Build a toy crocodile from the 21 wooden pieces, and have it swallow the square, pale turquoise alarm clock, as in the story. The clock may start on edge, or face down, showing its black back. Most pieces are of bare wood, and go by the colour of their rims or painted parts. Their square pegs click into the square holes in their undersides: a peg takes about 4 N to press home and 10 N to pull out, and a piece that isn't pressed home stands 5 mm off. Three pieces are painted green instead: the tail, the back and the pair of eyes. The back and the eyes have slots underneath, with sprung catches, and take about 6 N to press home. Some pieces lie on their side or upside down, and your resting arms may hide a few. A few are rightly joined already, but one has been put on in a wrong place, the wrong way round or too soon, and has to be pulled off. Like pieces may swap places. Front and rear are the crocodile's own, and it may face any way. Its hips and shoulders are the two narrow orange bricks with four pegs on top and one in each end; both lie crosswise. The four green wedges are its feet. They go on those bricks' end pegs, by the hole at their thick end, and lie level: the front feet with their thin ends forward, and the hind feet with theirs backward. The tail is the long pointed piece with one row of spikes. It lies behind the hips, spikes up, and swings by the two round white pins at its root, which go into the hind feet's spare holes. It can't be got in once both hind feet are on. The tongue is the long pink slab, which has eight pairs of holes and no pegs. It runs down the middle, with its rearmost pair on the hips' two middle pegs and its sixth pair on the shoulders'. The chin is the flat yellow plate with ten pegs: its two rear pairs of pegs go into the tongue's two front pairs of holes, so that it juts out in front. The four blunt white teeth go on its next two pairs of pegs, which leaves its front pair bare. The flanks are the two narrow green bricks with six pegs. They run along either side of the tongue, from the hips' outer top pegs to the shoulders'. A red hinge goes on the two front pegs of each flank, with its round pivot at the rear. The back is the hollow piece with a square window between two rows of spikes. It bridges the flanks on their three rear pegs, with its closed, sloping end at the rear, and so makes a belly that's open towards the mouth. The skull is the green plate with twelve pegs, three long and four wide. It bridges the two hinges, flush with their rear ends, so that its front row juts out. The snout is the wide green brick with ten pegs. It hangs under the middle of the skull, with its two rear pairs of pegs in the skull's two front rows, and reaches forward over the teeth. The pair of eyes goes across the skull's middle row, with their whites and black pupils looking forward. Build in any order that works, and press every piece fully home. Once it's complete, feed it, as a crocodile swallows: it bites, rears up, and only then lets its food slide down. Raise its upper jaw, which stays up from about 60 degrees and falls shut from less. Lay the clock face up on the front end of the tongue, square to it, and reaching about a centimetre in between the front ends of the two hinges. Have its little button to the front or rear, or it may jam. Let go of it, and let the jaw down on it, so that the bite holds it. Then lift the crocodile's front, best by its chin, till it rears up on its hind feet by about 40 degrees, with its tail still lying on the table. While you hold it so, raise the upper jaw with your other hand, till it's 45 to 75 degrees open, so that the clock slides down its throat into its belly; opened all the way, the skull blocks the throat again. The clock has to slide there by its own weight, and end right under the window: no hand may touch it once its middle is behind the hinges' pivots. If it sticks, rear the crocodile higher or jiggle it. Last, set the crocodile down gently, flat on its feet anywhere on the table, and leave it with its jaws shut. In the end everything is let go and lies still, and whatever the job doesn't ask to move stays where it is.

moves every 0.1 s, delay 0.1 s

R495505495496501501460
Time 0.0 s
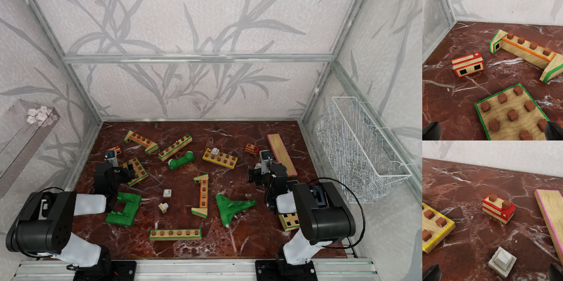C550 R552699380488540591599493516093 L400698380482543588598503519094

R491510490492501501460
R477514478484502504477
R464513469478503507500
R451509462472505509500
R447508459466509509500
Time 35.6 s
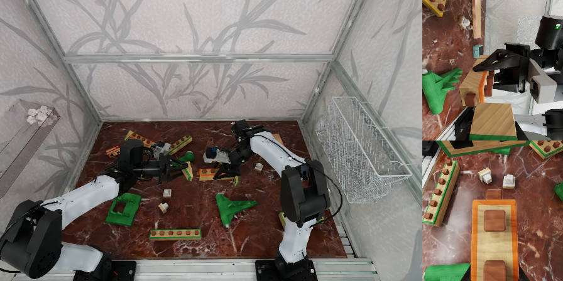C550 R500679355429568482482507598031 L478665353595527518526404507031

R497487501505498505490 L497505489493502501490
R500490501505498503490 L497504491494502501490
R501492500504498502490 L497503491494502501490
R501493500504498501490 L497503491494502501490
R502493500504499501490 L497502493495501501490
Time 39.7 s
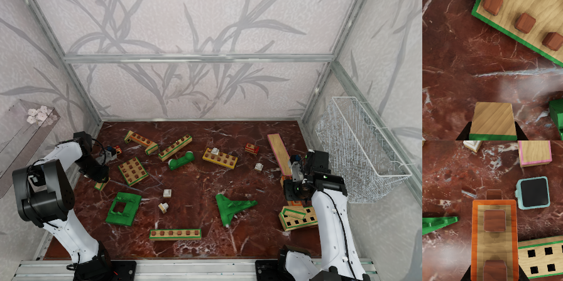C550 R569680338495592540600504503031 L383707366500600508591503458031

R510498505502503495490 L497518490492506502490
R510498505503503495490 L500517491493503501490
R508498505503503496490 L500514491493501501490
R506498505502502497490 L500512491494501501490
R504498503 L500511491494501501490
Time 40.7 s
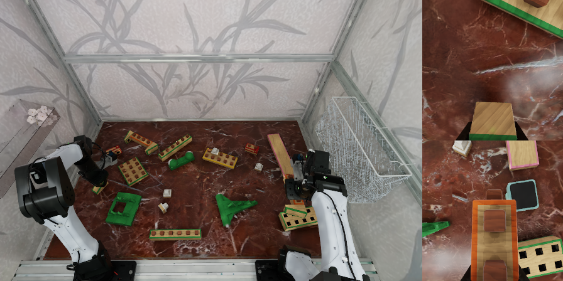C550 R572680339501591541600499499031 L380712364497600503587504451031

L501501496
L500500497
hold
hold
hold
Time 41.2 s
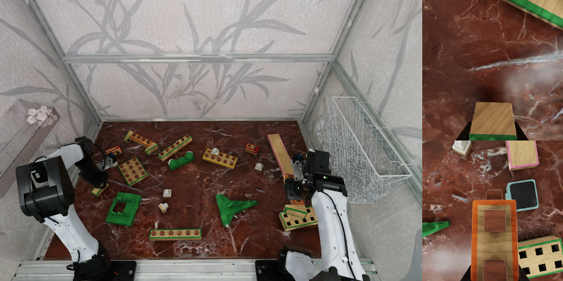C550 R572680339501591541600500499031 L380713363497600500587502451031

L500499502
L500499502
L500499502
L500499502
L500499502
L500499502
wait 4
L500502500
L500504500
L500508500
L499511501
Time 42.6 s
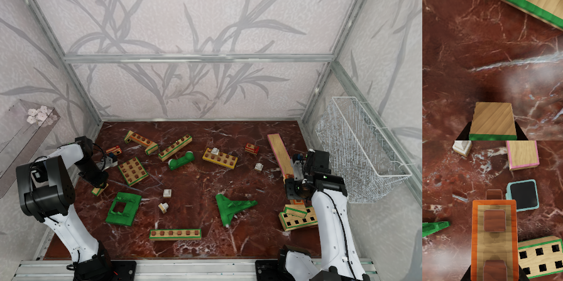C550 R572680339501591541600500499031 L380713363497600500587502451031

L499511500
L499512500
L500512499
L501512497
L501512496
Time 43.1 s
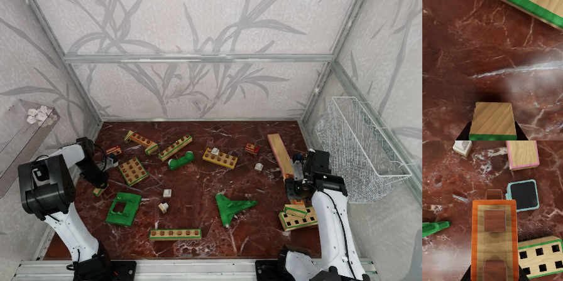C550 R572680339500591541600500499031 L380715364497600500587503451031

L500512496
L500510497
L501510497
L501509497
L501509497
L501509496499500499520
L501509496499500499520
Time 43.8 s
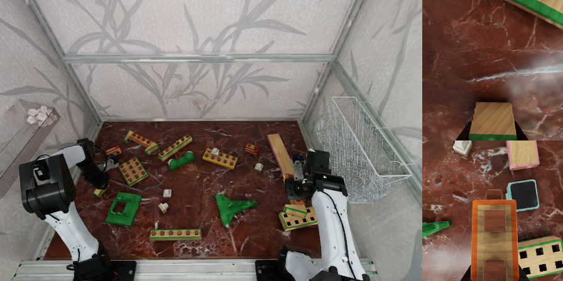C550 R572680339500591541600500499031 L380717364497600500587503451031

L501508497499500499518
L501503498
L500498500
L501498499
L501498499
L501498499
L501498499
L501498499
L501498499
L501498499
L501498499
L501498499
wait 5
R494501504501498500490 L501496499
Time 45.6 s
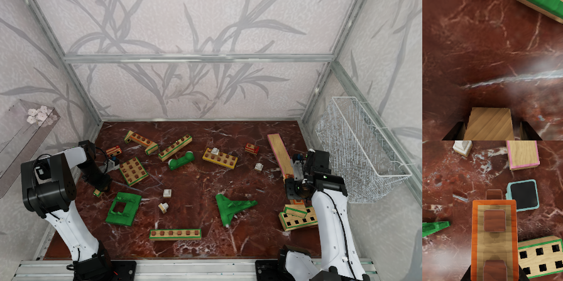C550 R572680339500591541600500499031 L380720363498600499587502451049

R489502508501496500490 L500493498499500500500
R471507516502489500490 L500486497
R457511523502483501490 L500479497
R442516529502475502490 L500466499502499501500
R435521531502470502490 L500455502505497501500
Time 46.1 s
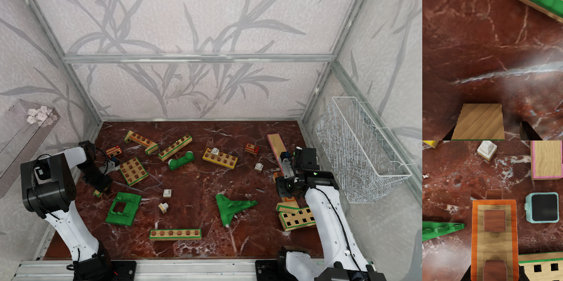C550 R562682343493591541599501515031 L381719361500600497587499451049

R430523532502464503490 L509444493513489501500
R427521532503459504490 L517440482518482500500
R426518532505455505490 L525441467521475497500
R424514534507452506490 L528446463523471494500
R423513532508451507490 L527453464521471491500
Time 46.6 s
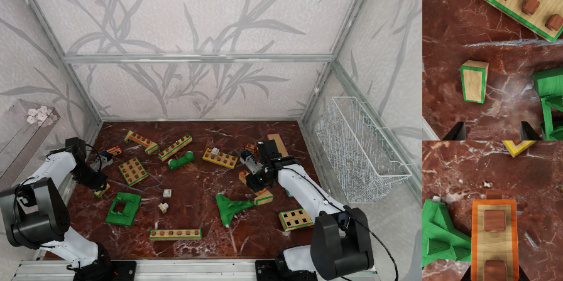C550 R535693354473592528581506559031 L386698354499599516594507465049

R423514530507450507490 L526459466519472490500
R424516526507450508490 L520465475515477491500
R424517523506451508490 L517472480511481492500
R426518521505454508490 L512482487506487494500
R426518519504457508490 L509490490503491495500
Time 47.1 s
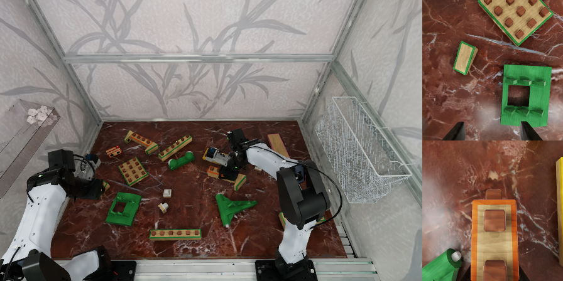C550 R506700369455588511534506594031 L395682342500592540600503493049

R437520514503464507490 L505495494501494497500
R447521508502471506490 L503498497500496498500
R470522497499481503490 L501498500
R486521491498488502490 L500498501
R496517488497493501490 L500498502
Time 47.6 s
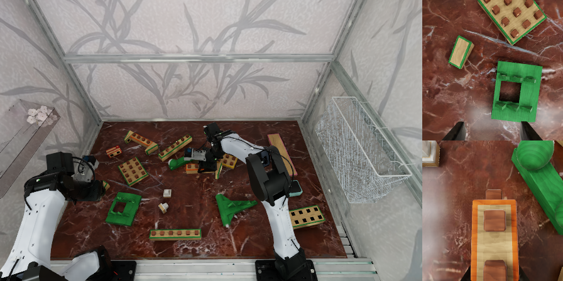C550 R485707379447585500498500600031 L396681339501591541600499498049

R497514489497495501490 L500498502
R497513489496497501490 L499498502
R498513488496497500490 L499498502
R499513488495498500490 L498498502
R499513488495498500490 L498498502
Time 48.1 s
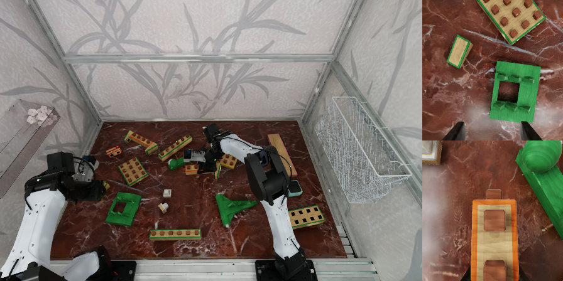C550 R484709379447585498495498600031 L397681339502591541600498500049

R499513488495498500490 L498498502
R500512489496498500490 L498498502
R499508492497498500490 L498498502
R498502495 L498498502
R498499498 L499498502
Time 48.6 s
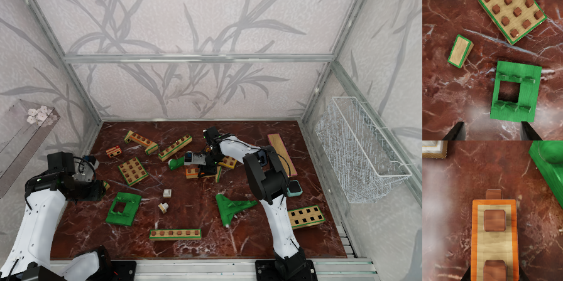C550 R485712376447585494494503600031 L397681339501591540600499500049

R499498499 L499498501
R500498500 L499498501
R500498501 L500498501
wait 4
R500498501
R500498501
R500500501
R500502501
R500506501
R500510501
R500514501
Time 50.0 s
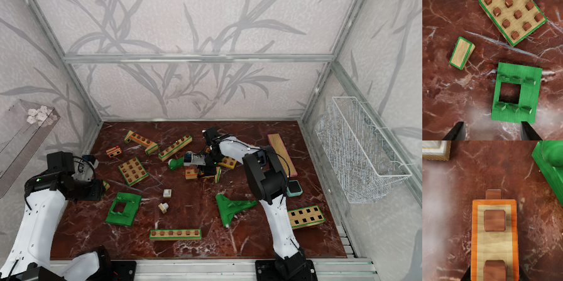C550 R484712376447584494492503600031 L397680340500591541600500500049

R501517500
R501518499
R502517498
R502514498
R502512498
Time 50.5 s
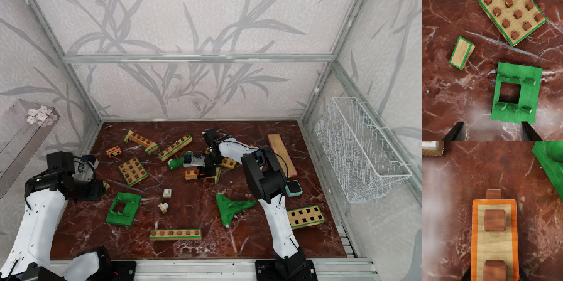C550 R484715376446584494492502600031 L397680340500591541600500500049

R502510498
R502509498
R502509498499500499520
R502509498499500499520
R502508498499500499518
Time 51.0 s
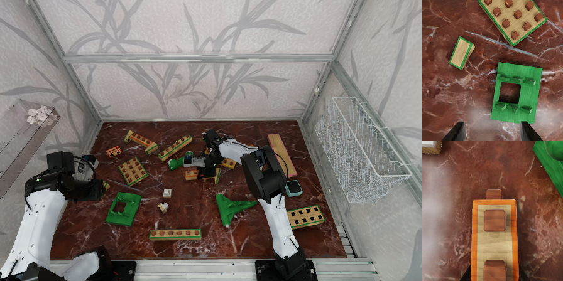C550 R484716376446584494492502600040 L397680340500591541600500500049

R502507498
R502505498
R501502499
R502497499
R504494499
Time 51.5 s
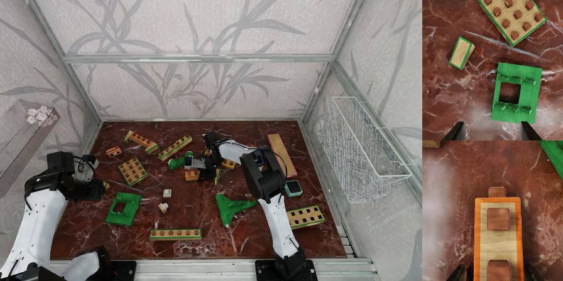C550 R484718375447584494492503600049 L397680340500591541600500500049

R508487498499500499500
R512479498498500498500
R518465502499503496534
R525451509501507495534
R532448521503512492519
R538451529505516490500
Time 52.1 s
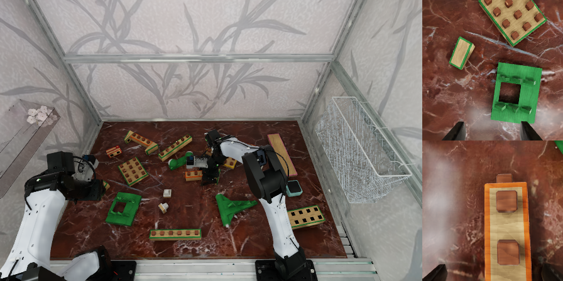C550 R488715374450586490494508600083 L397680340500591541600500500049

R534462527504515490500
R538474525502518487500
R541480525501519486500
R534482522502517488500
R535485525501518489500
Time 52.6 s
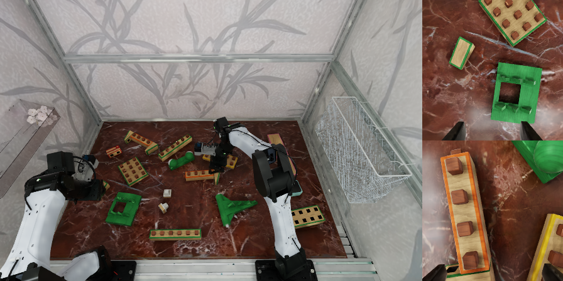C550 R500706384459591500511505599083 L397680340500591541600500500049

R534489524500517490500
R532490524501517490500
R526495517500513492500
R523500513499511492500
R519502512499510493500
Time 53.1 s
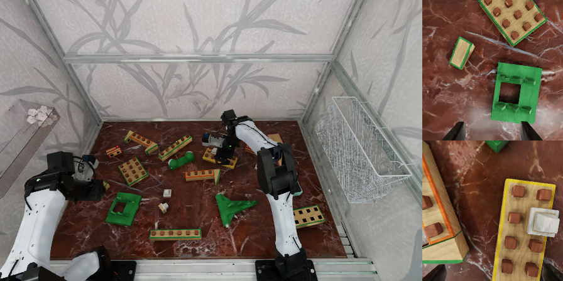C550 R509703392467594507527502596083 L397680340500591541600500500049

R519502513500509494500
R519500512500509494500
R518498512501508494500
R516497512501507495500
R515497511501507495500
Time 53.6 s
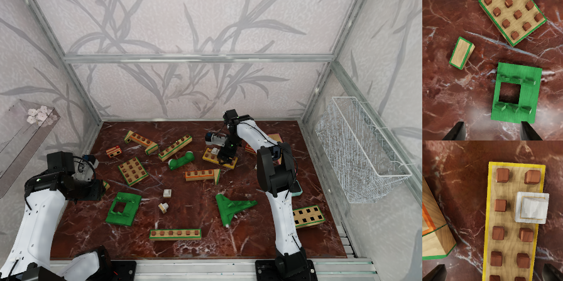C550 R513706395471595508533502595083 L397680340500591541600500500049

R515498511501507495500
R515498510501507495500
R512497507501506496500
R510496506501505497500
R509495505501504497500
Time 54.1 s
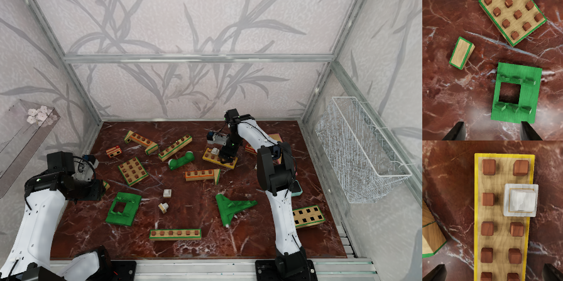C550 R515707397474596509536501593083 L397680340500591541600500500049

R509495505501504497500
R509495505501504497500
R507495505501503498500
R505497503
R502498501
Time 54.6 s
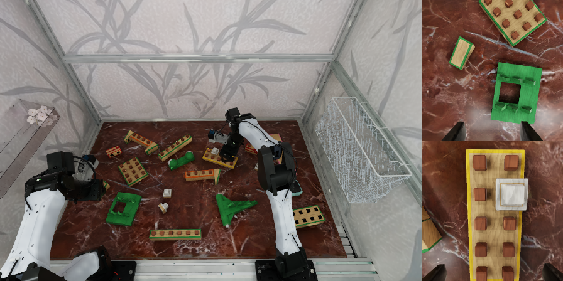C550 R517706398476596510538500592083 L397680340500591541600500500049

hold
hold
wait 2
R498506501
R497512501499500500500
R495523501
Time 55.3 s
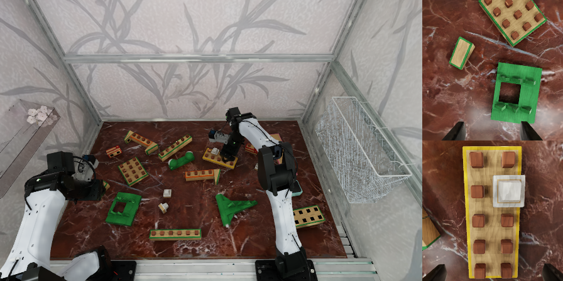C550 R517706398477597510539500592083 L397680340500591541600500500049

R493532501
R493533502
R494532501
R494524501
R494516500
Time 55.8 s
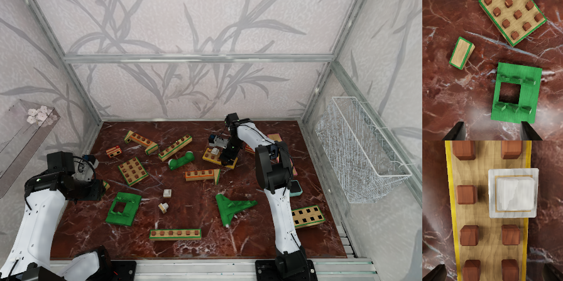C550 R517715399477597508540502592083 L397680340500591541600500500049

R494510500
R495508499
R496508497
R496508496
R496507495
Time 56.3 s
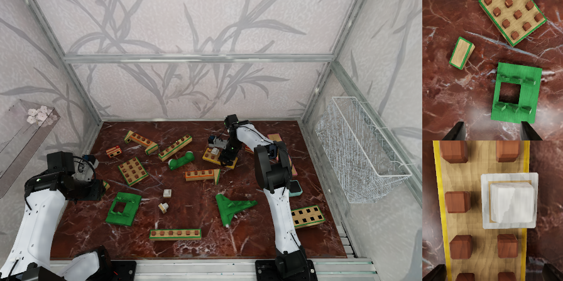C550 R517717400477597510540500592083 L397680340500591541600500500049

R497508495
R497507495498499500460
R497505495499499500460
R498500496499500500460
R499497496498500500460
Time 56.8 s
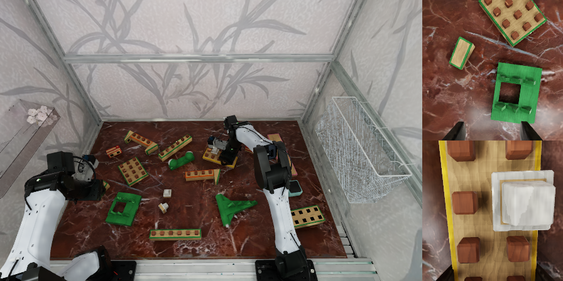C550 R516718399477597509540501592063 L397680340500591541600500500049

R500489494498500500460
R500480493497500500460
R500471500499493500490
R501463509502486500490
R500472512504486501490
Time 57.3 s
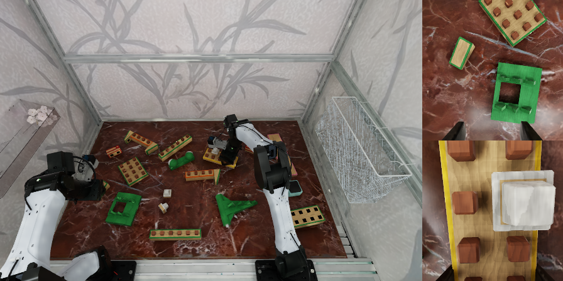C550 R516715399477597507538503592063 L397680340500591541600500500049

R501487505502489501490
R503502495498493500490
R502506496498495501490
R502505499500496501490
R501502500500497502490
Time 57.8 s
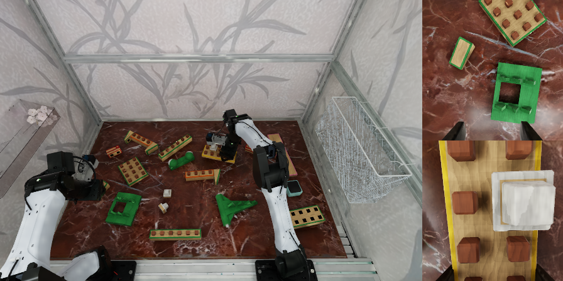C550 R515712401477597507529500596063 L397680340500591541600500500049

R501500501501497502490
R500497503501498502490
R501496503501498502490
R501496502501498502490
R501495503502498502490
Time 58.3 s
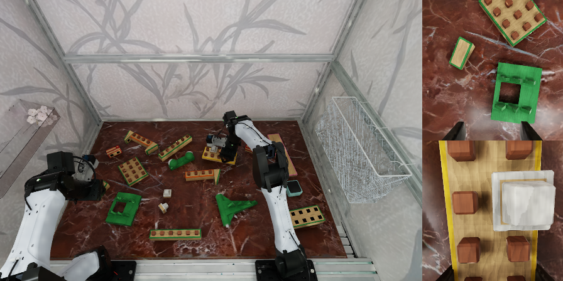C550 R516714400478597506528501596063 L397680340500591541600500500049

R500494503502498503490
R501494502501499502490
R500494501
R499494501
R498494501
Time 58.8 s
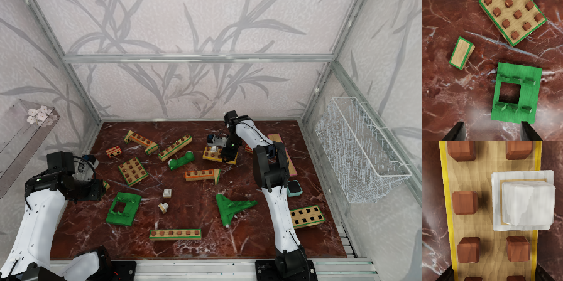C550 R516714401477597506527501596063 L397680340500591541600500500049

R498495501
R498495501
R499495502
R499495502
R499495501
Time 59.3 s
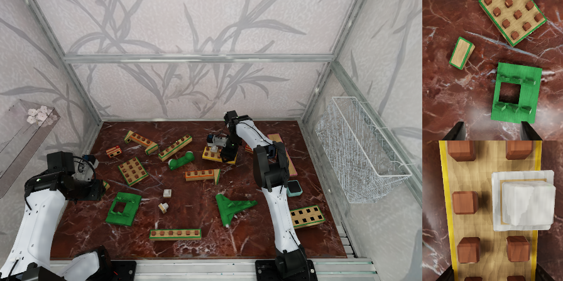C550 R516714401476597506527501596063 L397680340500591541600500500049

R500497500
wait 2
R500501500
R501504500
R502509500
R502513500501501501490
R503516499
R503513500
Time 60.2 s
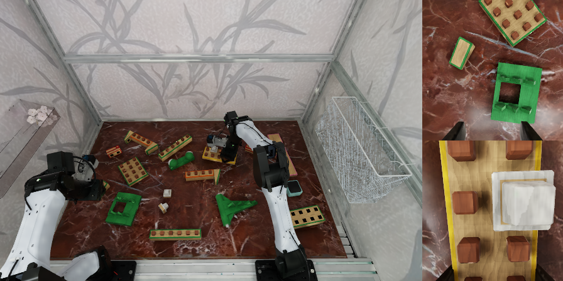C550 R516715401476597506527501596063 L397680340500591541600500500049

R502506503
R501503504503502500490
R502502502
R502502502
R502501502501501500520
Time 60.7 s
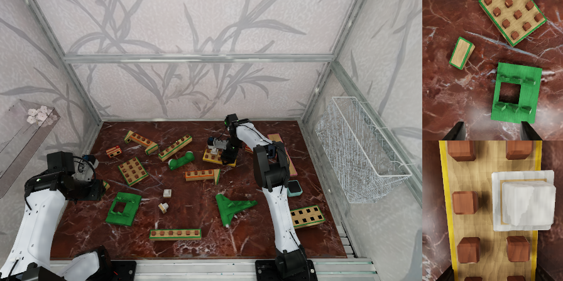C550 R516718400475597506527501596063 L397680340500591541600500500049

R502502502501501500520
R502502502501501500518
R502502500
R502501499
R502499499
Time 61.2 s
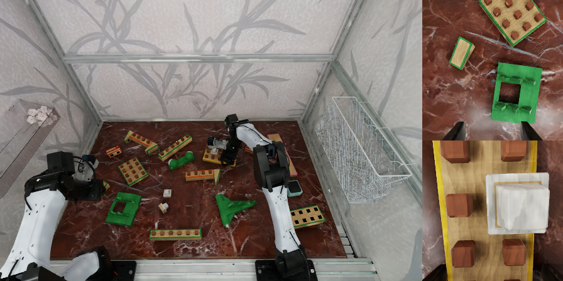C550 R516719401475596507527500596081 L397680340500591541600500500049

R502495499
R503492497499501499500
R504484496
R506478494
R502466492499499499500
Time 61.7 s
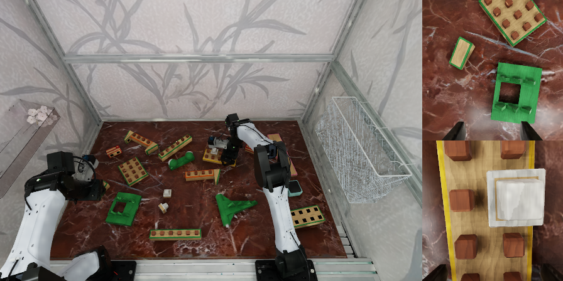C550 R517717400475597507528500596081 L397680340500591541600500500049

R497456491
R483460486501497499500
R471470479501495499500
R463482473500494499500
R459495469498494498461
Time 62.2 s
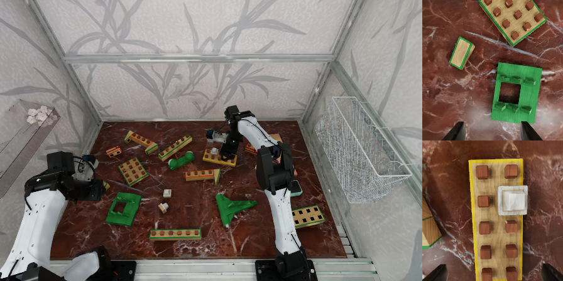C550 R515704399474596509528498596081 L397680340500591541600500500049

R462502469497495498461
R465504471498496498479
R477502481500498498500
R475500483501497498500
R472498483502497498500
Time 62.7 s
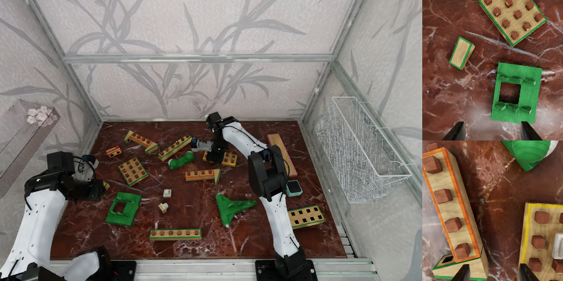C550 R498703386474596503518501598043 L397680340500591541600500500049

R467499478501496498500
R475500481501497498500
R473499480501496498500
R473498480501496498500
R469497477501496498500
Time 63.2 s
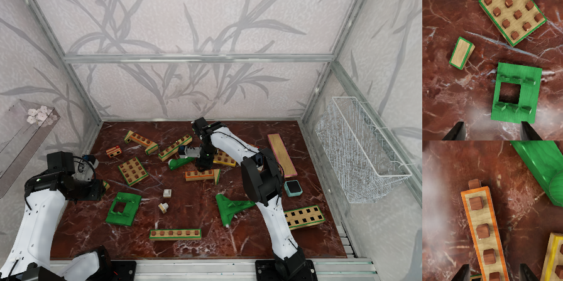C550 R488702378474596502513501599043 L397680340500591541600500500049

R476497483501497498500
R473495481501496499500
R471493482501496499500
R466492479501496499500
R475495485501497498500
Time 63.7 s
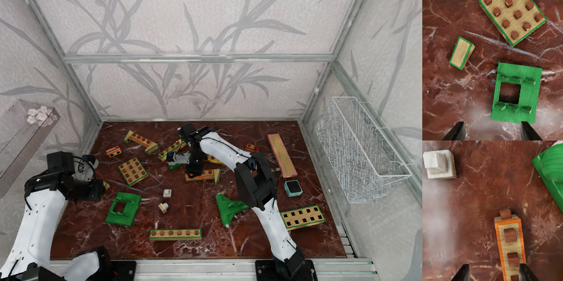C550 R476700370473596501507501600043 L397680340500591541600500500049

R473501481500497497500
R474506481499498496500
R472508482499498497500
R474512484499498496500
R479519484498498495500
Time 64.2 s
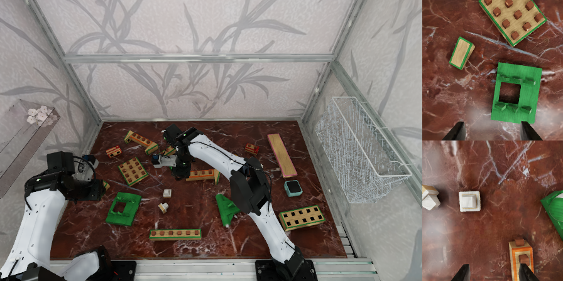C550 R465694364470595502502498600043 L397680340500591541600500500049

R484523487498499495500
R487524490498499495500
R488523493499499495500
R489522495500499495500
R490521495500499495500
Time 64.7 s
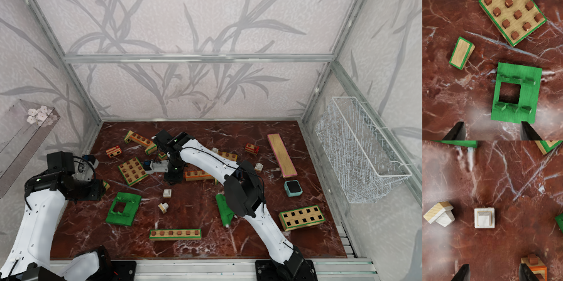C550 R458695358471596500499499600043 L397680340500591541600500500049

R491520495499500496500
R490519495499500496500
R490520495499499496500
R492519496500499496500
R495519497500499496500
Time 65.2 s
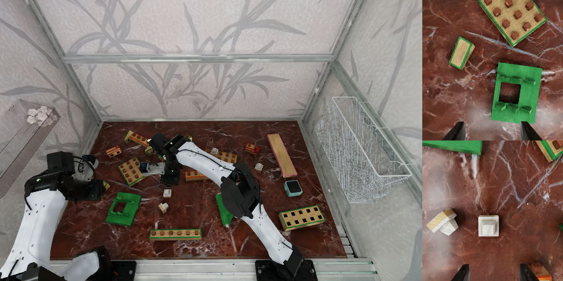C550 R455696356471596500499499600043 L397680340500591541600500500049

R498518498500500496500
R498518499499500496500
R498518499499500496500
R498518499500500496500
R498516499500499496500
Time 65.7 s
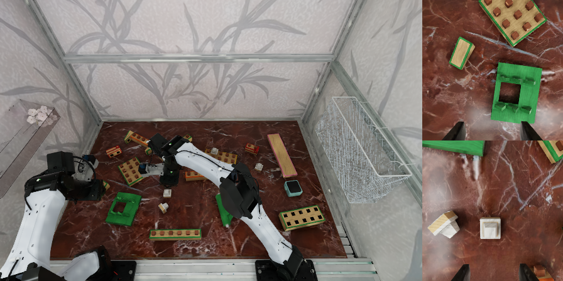C550 R454697356471596500499500600043 L397680340500591541600500500049

R498510500
R499504501
hold
R501497501
R501497501
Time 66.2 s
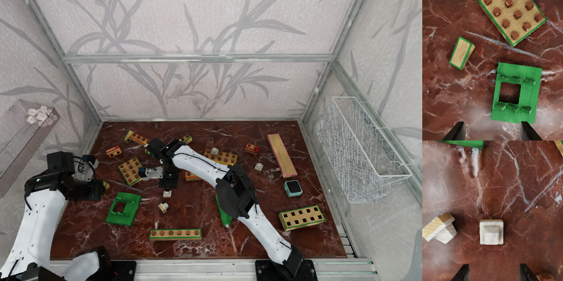C550 R454702356475597500498500600043 L397680340500591541600500500049

R500497501
R500498500
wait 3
R499505499
R497511498499501500500
R495519498
